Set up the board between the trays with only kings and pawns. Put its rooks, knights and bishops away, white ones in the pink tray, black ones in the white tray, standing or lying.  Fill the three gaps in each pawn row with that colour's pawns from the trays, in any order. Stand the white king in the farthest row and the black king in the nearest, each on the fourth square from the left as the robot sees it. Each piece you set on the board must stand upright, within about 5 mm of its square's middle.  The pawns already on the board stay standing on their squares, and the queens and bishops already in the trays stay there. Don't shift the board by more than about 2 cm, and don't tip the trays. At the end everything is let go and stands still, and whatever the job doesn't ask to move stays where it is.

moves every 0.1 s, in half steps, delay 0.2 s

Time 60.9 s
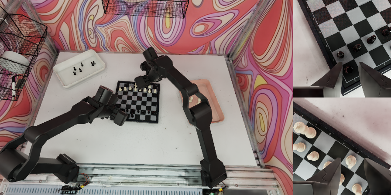C560 R503696395484592535588497547026 L461695348525585546585503447019

R501520502 L501522502
R500516500 L500512500
R500506500502502499474 L500506500502500499481
R500502500500502500474 L499504498500500500481
R499480498500500500488 L500484500500500500493
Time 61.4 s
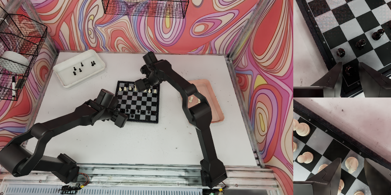C560 R504701395484592535588497547012 L461700349526585546585503447007

R500462500 L500464500500500500495
R501450497 L499454498500500500495
R501450497 L500450500500500500495
R502468499 L500470500
R501488502 L500490500
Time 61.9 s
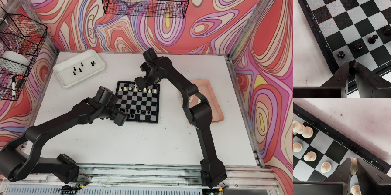C560 R504693395485592536588496547005 L460692349526585546585503447006

hold
hold
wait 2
R514482497500502500496 L491496512500494500495
R528464493500504500496 L483488523500490500495
R563450485500510500496 L465490552500478500495
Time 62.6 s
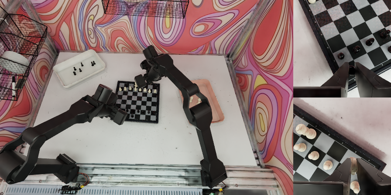C560 R505690394485592536589496546005 L460690350525585547586503449006

R592440480500516500496 L450496574498470501495
R620472476498524501496 L433498597499462503495
R633500476500526500496 L426496608501460502495
R639538474499530498496 L420500611500462500495
R639556477500530500496 L424498614500464500495
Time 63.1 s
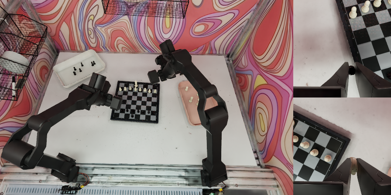C560 R528682390491592537595497532005 L448689368512585551596504472006

R623568479500528500496 L424496614500466500495
R612572483500526500496 L425496611500466500495
R575554487500518500496 L426498613500470500495
R548534491500512500496 L426498613500472500495
R520526498 L426508613500474500495
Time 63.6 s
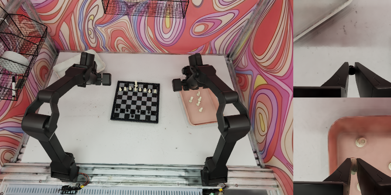C560 R559697385500592538600497508005 L427689400495585552600503504006

R506534499 L423516612500474500495
R498534501 L432528600500478500495
R498532501 L440534589500480500495
R498520501 L461528561500488500495
R500514500 L476520539500492500495
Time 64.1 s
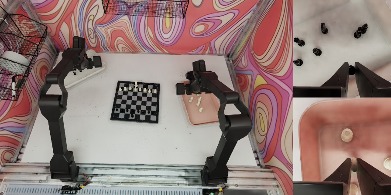C560 R560704385500592538600497507005 L411695423486585550597503522006

R500506500500500500521 L489522518
R500502500500500500521 L497532506
R500484500500500500518 L501534502
R499464498 L503532501
R506424490 L500520500
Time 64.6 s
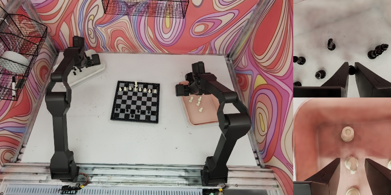C560 R560705385501592538600497507027 L408702428484585550597503526006

R512396480500502500500 L500514500
R522394465500506500535 L500506500500500500514
R528406452500508500535 L499504498500500500514
R526446460500508500522 L499486498500500500513
R515474473 L502466499
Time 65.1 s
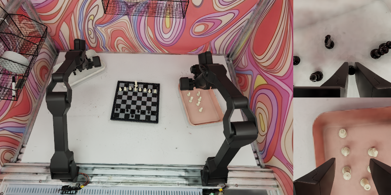C560 R564681378502592538600497504061 L408705428484585550597503526021

R508496489 L497422490
R503498496 L494396481
L484388468500498500540
L478400457500496500540
L481442462498496501528
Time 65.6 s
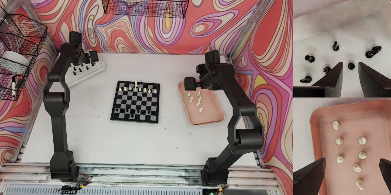C560 R566679376502592538600497502061 L406686425483585550596503527032

L488472475500496500506
L496492489
L500498496
hold
hold
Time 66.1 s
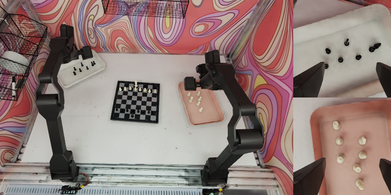C560 R566679376502592538600497502061 L404677420482585549596503529060

hold
hold
hold
hold
hold
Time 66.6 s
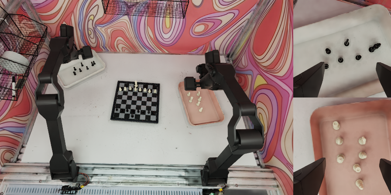C560 R566679376502592539600497502061 L404677420482585549596503529060

hold
hold
hold
hold
hold
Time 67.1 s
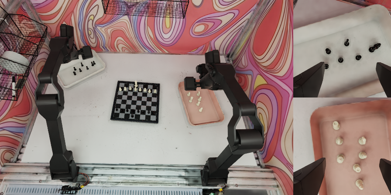C560 R566679376502592539600497502061 L404677420482585549596503529060

hold
hold
